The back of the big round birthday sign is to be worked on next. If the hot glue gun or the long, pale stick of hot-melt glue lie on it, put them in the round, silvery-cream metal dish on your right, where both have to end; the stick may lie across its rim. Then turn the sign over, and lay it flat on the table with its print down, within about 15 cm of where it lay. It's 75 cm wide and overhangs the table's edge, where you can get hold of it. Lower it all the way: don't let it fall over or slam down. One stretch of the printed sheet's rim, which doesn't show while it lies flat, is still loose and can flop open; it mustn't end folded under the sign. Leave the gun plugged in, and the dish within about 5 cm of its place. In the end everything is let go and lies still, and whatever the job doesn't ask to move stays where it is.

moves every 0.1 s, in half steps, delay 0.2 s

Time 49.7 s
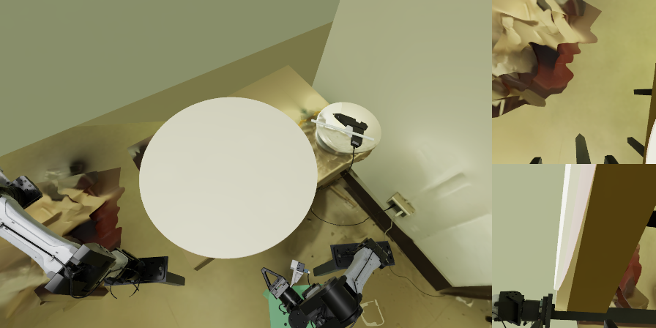C564 R512753272431505573514599507039 L347674313467588535573499569040

R498492496496500504500
R498492496494500504500
R498492496496500504500
R498490496494500506500
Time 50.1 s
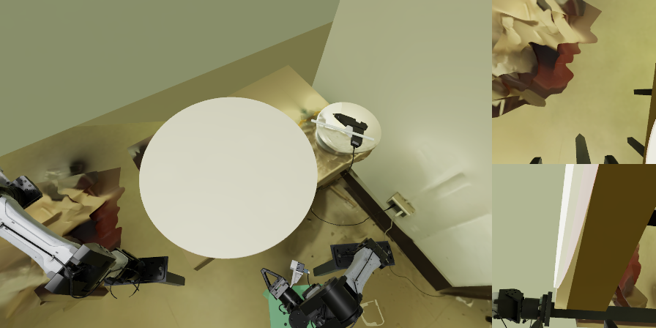C564 R512753272431505572515599507039 L347674313467588535573499569040

R498488496496500506500
R498490496496500506500
R498490496
R498494498
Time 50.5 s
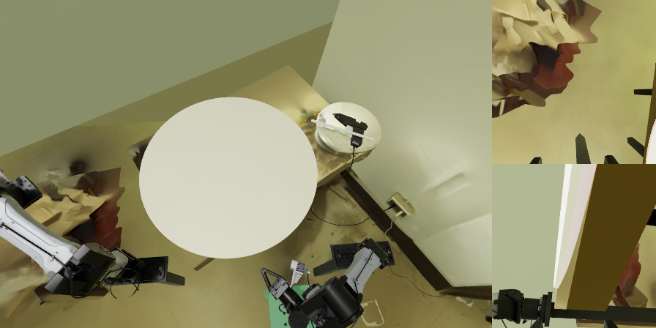C564 R512753272431505572513599506039 L347674313467588535573499569040

hold
hold
hold
hold
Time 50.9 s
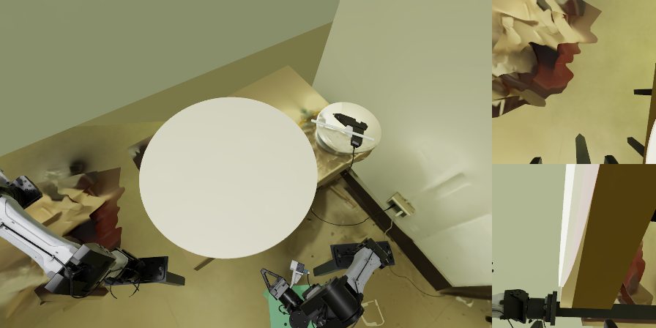C564 R512752271431505572511599505039 L347674313467588535573499569040

hold
hold
hold
hold
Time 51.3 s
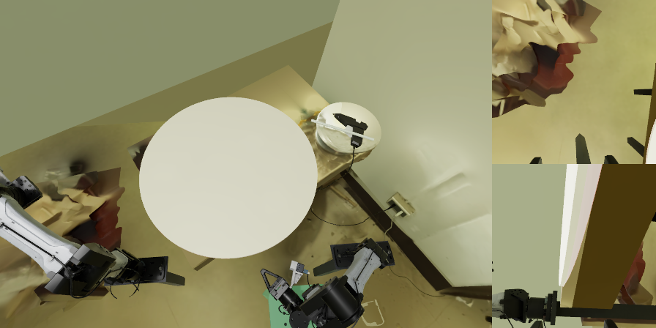C564 R512751271431504572512599505039 L347674313467588535573499569040

hold
hold
hold
hold
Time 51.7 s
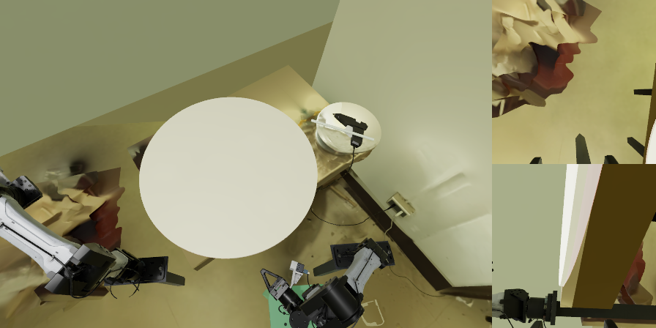C564 R512751271431504572512599505039 L347674313467588535573499569040

hold
hold
hold
hold
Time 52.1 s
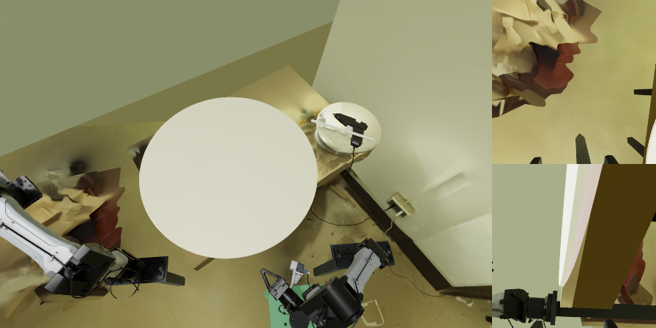C564 R512751271431504572512599505039 L347674313467588535573499569040

hold
hold
hold
hold
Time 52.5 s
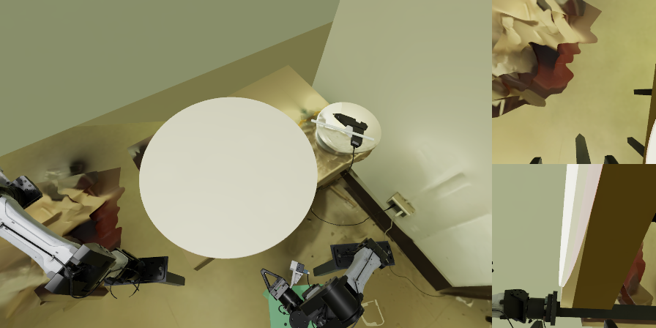C564 R512751271431504572512599505039 L347674313467588535573499569040

done
